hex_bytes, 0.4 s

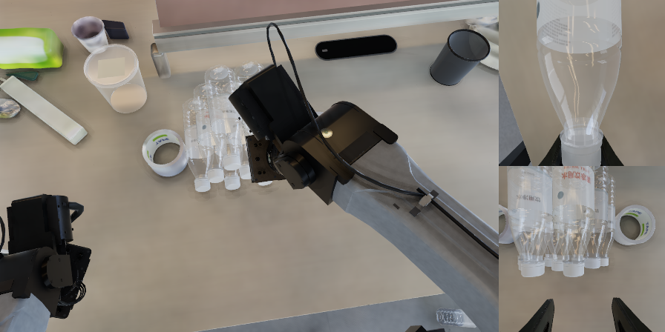R 45 510 246, -6 90 44, 99 -1 16, 56. L -316 615 63, -40 91 7, 18 1 98, 30. Camera 700, 0 91 40, 100 0 0

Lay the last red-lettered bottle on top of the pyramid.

53AC2274A8098467FC641574B774A66707B4C89D59
